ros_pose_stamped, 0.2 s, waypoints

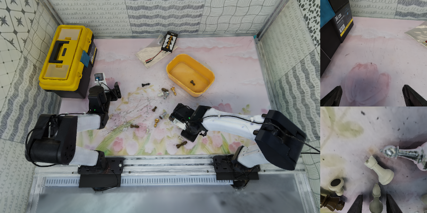R 143 -108 16, 0 0 -100, 83 -56 -1, 31. L 378 293 76, 89 7 -44, 8 -100 0, 84. Camera -36 24 838, 36 1 -93, -1 -100 -2
right_pose: {position: {x: 0.1430, y: -0.1077, z: 0.0163}, orientation: {x: -0.882, y: -0.471, z: 0.000, w: 0.003}}
right_gripper: {position: 0.0313}
left_pose: {position: {x: 0.3776, y: 0.2927, z: 0.0756}, orientation: {x: -0.849, y: -0.035, z: -0.527, w: 0.022}}
left_gripper: {position: 0.0842}

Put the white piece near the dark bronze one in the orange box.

right_pose: {position: {x: 0.1441, y: -0.1086, z: 0.0142}, orientation: {x: -0.882, y: -0.472, z: 0.005, w: -0.002}}
right_gripper: {position: 0.0315}
left_pose: {position: {x: 0.3777, y: 0.2927, z: 0.0757}, orientation: {x: -0.849, y: -0.035, z: -0.528, w: 0.022}}
